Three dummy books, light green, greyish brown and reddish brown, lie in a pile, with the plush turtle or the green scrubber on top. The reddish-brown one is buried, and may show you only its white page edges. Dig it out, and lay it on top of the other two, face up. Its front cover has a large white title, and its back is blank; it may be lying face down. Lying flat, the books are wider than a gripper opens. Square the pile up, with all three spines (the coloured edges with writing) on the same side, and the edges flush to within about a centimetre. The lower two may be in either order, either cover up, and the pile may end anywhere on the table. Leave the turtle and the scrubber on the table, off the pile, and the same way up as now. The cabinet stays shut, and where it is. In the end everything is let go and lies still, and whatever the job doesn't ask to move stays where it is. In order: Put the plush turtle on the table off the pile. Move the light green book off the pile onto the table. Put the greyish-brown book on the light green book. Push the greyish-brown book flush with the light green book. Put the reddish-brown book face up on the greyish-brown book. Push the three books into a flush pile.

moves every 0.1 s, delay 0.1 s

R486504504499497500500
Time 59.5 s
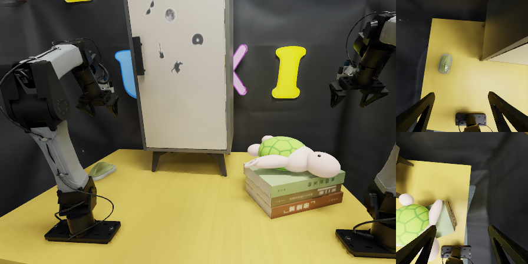C514 R629529408505587549599501488092 L408530434504587548599502489092

R472508509498494500500
R474508508498495500500
R474508510498496500500
R471510512498495499500
R464512514498494499500
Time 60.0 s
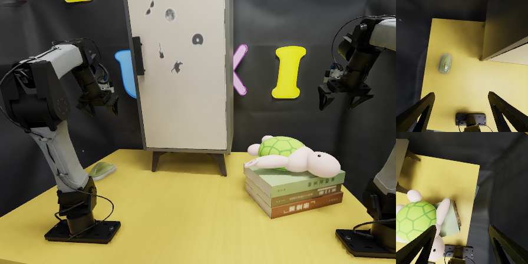C514 R617532411500588548600501499092 L408530434504587548599502489092

R476510510498497499500
R476509510498497499495
R472510512498496499495
R463512514497494499500
R475510510497497499500
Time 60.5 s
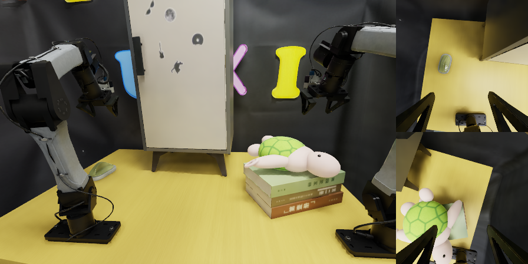C514 R602537416495590543599500511088 L408530434504587548599502489092

R475509511498497499500
R471506513500496499500
R462508515499493500500
R473504512500496500500
R472501514501496500495
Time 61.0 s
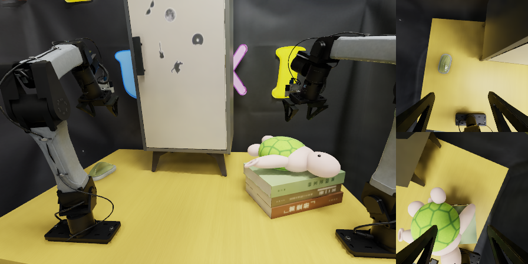C514 R591543419492592537598500519088 L408530434504587548599502489092

R470498515502495500495
R467499516502494500500
R471501514501495500500
R482497511502497500500
R485495510503498501500
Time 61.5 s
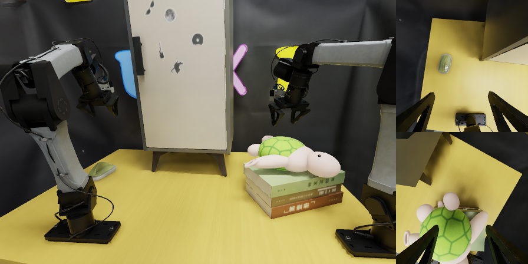C514 R580546423490593534596500527084 L408530434504587548599502489092

R485494510503498501500
R483495510503498501500
R484496509502498500500
R487496508
R488495508503498500500
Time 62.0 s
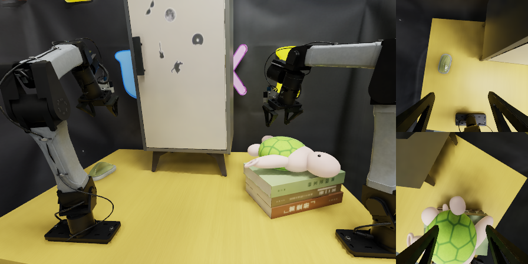C514 R576546424489593534596500529084 L408530434504587548599502489092

R489495507502498500500
R488495508502498501500
R489495507
R492496505
R494494504
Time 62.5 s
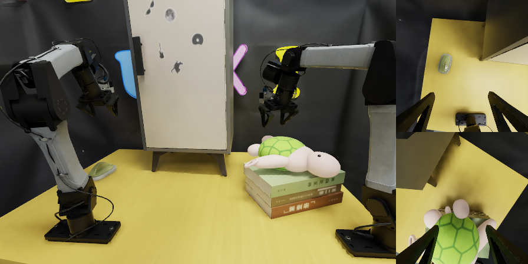C514 R573547426489594533595500531084 L408530434504587548599502489092

R495494504
R494494504
R495494504
R496495504
R498497503
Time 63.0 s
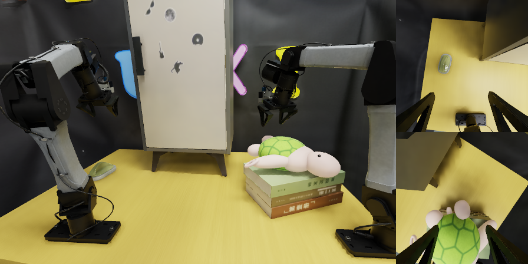C514 R572546426488593535595501531084 L408530434504587548599502489092

R498499502
hold
hold
hold
hold
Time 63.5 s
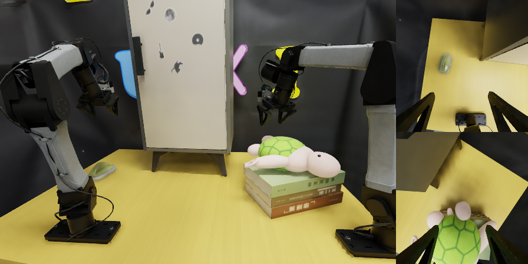C514 R571545427487592536595501531084 L408530434504587548599502489092

R500507501501498500500
R500515501501495499500
R502524497499493498491
R505526493497492498491
R505519493498492499500
R505513492499493500500
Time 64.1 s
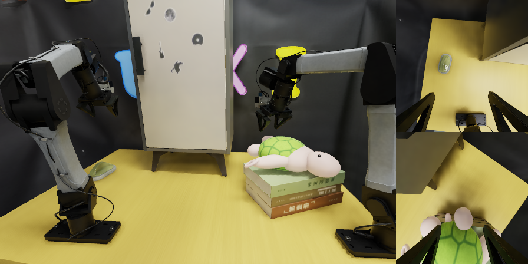C514 R570554429487593535593499537075 L408530434504587548599502489092

R504509492500494501500
R505507491500495501500
R505505492499495501500
R506505492499495502500
R506506493500495502500
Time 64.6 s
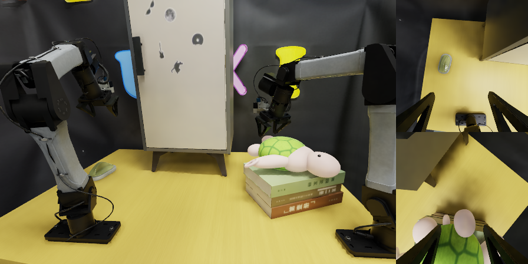C514 R570557429486593535591498542075 L408530434504587548599502489092

R506505492499496502500
R506501492499497501500
R505498493
R506498493
R506498493
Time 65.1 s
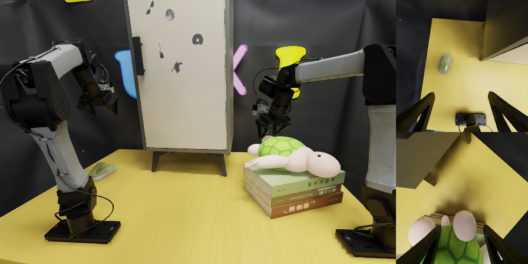C514 R570559429485593534590498544075 L408530434504587548599502489092

R506498493
R505498494
R503499496
R501501497
R500502498
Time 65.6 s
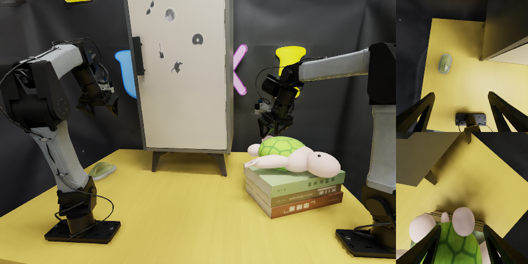C514 R571558428483593534589499545075 L408530434504587548599502489092

hold
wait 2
R499507502499499500495
R498513505498498499495
R497519508498498499495
R496523510497497498500
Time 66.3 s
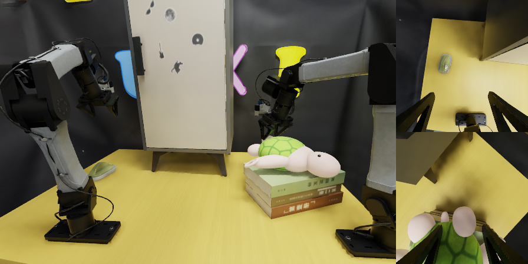C514 R571560428483592534589500546069 L408530434504587548599502489092

R497523507496498498500
R498519505496499498500
R499513504497499499460
R499511505498500499460
R499511505498500499460
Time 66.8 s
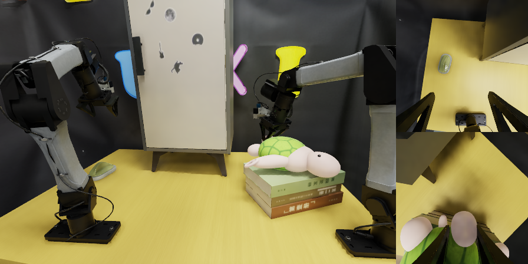C514 R571563429483593532588500548029 L408530434504587548599502489092

R498511504498500499469
R498509504498500499474
R499509503498500499474
R499508503499500499474
R499502502
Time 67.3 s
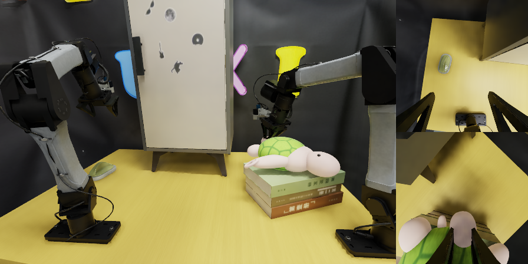C514 R571564429483593531588500548027 L408530434504587548599502489092

R499497502
R499490502
R500484501
R500479501
R500474501
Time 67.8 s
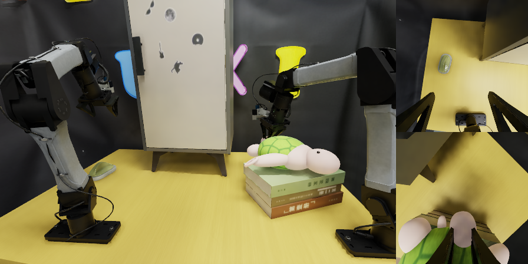C514 R571563429484595527588501548027 L408530434504587548599502489092

R499475502504500501490
R499479502504500501490
R500484501503500500490
R500485501503500500490
R500485501503500501490
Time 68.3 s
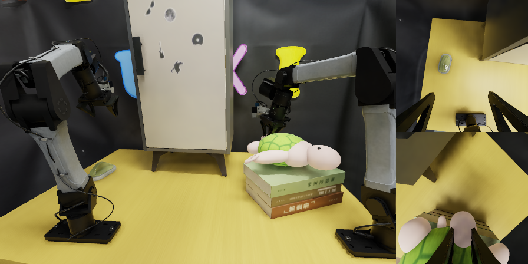C514 R570561430484595527588501548027 L408530434504587548599502489092

R500485501503500501490
R500486501503500501490
R500490500
R501493499
R501495499
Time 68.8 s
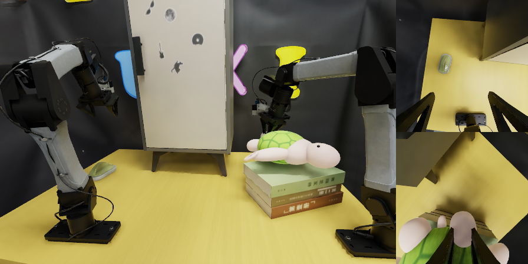C514 R570559430484594529588501548027 L408530434504587548599502489092

R500495499
R500495499
R500495499
R500495499
R500496499
R500497500
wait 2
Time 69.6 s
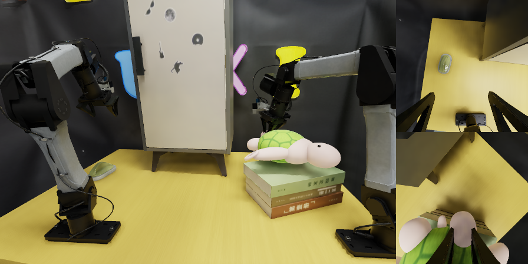C514 R570557430483594530588501548027 L408530434504587548599502489092

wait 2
R507501503500506500490
R515501507500511500490
R525501512500519500490
R533501516500524500490
R535501518500527500490
R535501518500528500490
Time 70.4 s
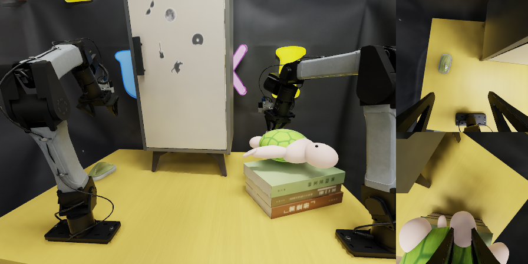C514 R580556434490593534596500527027 L408530434504587548599502489092

R534504518499528500490
R535508518498529500490
R535511519497529500490
R535514520496529500490
R535517520496529500490
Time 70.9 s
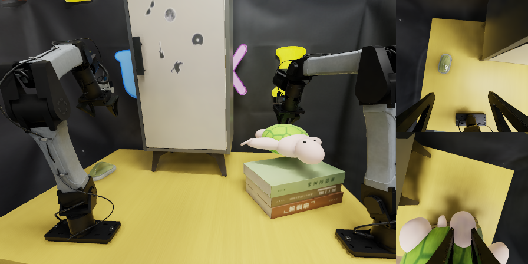C514 R592554440500593537600501497027 L408530434504587548599502489092

R535517520497529500490
R536519519497529500490
R536520519497530500490
R536519519497530500490
R536517518497530501490
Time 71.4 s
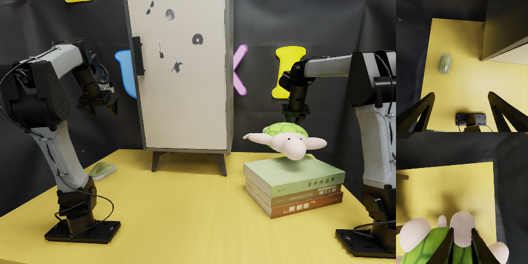C514 R605556446512593534593501464027 L408530434504587548599502489092

R536515519497529501490
R536514519498529500490
R536516520498529500490
R536518518498529500490
R537525519498529500490
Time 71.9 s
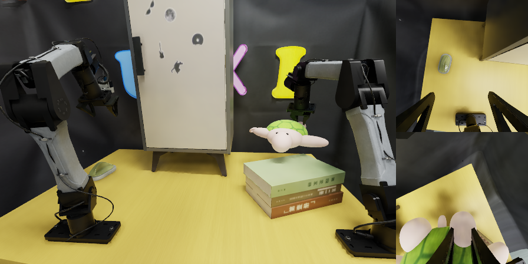C514 R619556454523593527573502432027 L408530434504587548599502489092

R538530519498529500490
R536539518497525500490
R534546516497521500490
R528544513497517500490
R524546512498512500490
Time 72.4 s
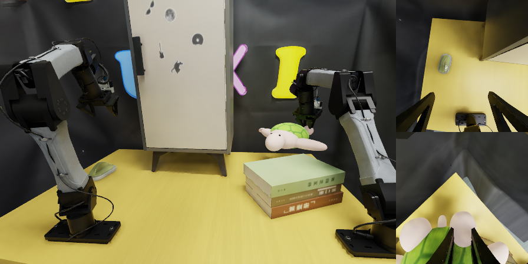C514 R631565459528594521554502416027 L408530434504587548599502489092

R522551511497508500490
R521553507495506500490
R519559502492504500490
R515559500493503500490
R512555499493502500490
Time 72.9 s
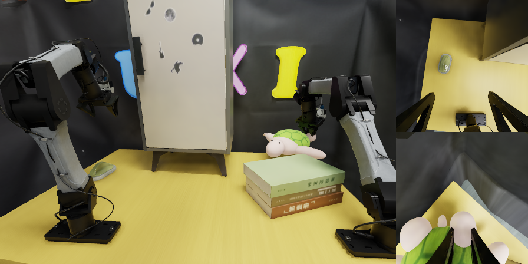C514 R637576465530593523549506413027 L408530434504587548599502489092

R510547496492501500490
R508542496493501500490
R506541495493501500490
R505541494493501500490
R505540494493501500490
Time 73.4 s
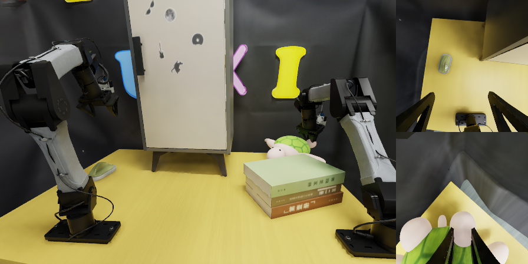C514 R638583465530593522549505413027 L408530434504587548599502489092

R505539494493501500490
R505535493493501500490
R505535493493501500490
R505536493494501500490
R505536493494501500490
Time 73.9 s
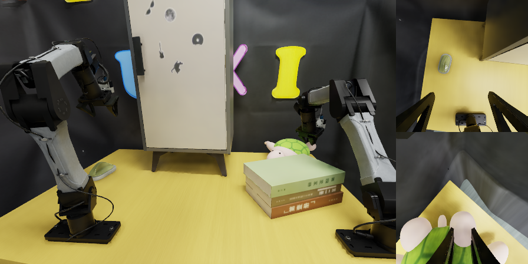C514 R639586466530593522549505413027 L408530434504587548599502489092

R504534491493501500490
R505529492493501500490
R505527493494501500490
R505527493494501500490
R505527493494501500490
R505527493494501500490
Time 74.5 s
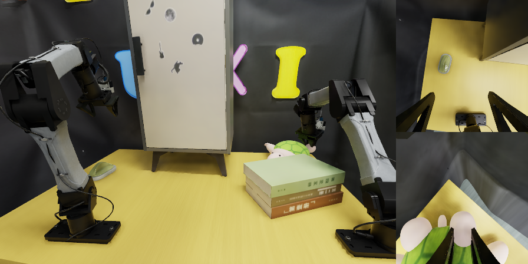C514 R639588465530593522549505413027 L408530434504587548599502489092

R504524493494501500490
R502516495496501500490
R502515495496501500490
R502514495496500500490
R501513495496500499490
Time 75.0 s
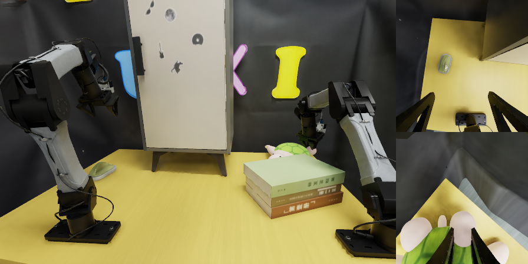C514 R639591465529593520548503412027 L408530434504587548599502489092

R501512495496500500490
R500510495497500500490
R499508496497500500490
R499507496497500500490
R499507496
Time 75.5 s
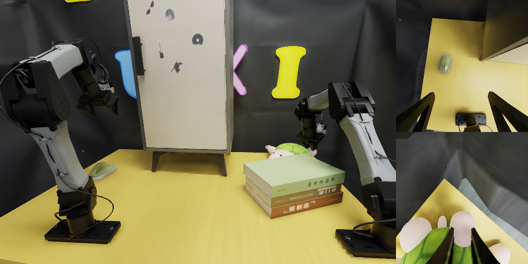C514 R640592465530593519547503412027 L408530434504587548599502489092

R499507497
R499507496
R499506497
R499506497
R499506497
R499506497
R499506497
R499506497
R499506497
R499506497
R499506497
R499506497
R499506497498499500540
R499505497498499500540
R498503498498499500533
R498485506504499500506
R497480509506499500500
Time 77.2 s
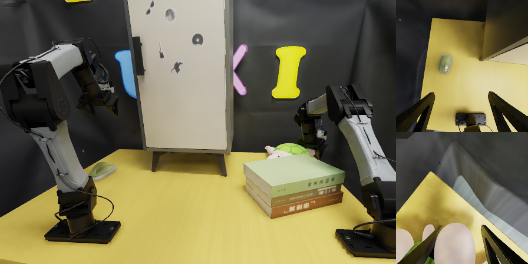C514 R640599462530595512547496412070 L408530434504587548599502489092

R498480508506500500500
R499481508505500500500
R499481507505500500500
R498468507506500500500
R496458504505500500500
R495446503505500500500
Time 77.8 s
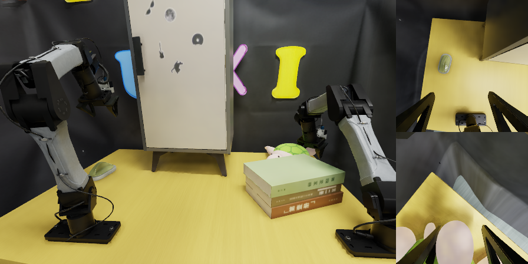C514 R640595461530595511548495412070 L408530434504587548599502489092

R494443503506500500500
R493453503506499500500
R493462494503494502500
R493468484499490503500
R494473474496484504500
